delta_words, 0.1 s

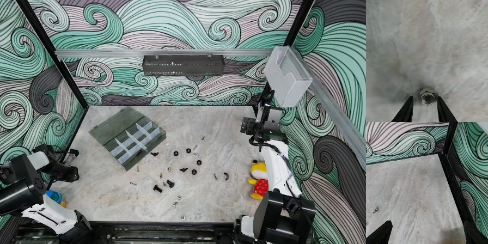R 320 621 506, 16 64 76, 98 0 -21, 92. L -547 849 364, 4 99 16, 99 -1 -14, 31. Camera 866, -1 76 64, 100 1 0

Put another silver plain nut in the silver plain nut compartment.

R right 0 L right 3 down 3 away 4 ccw 1 open 1
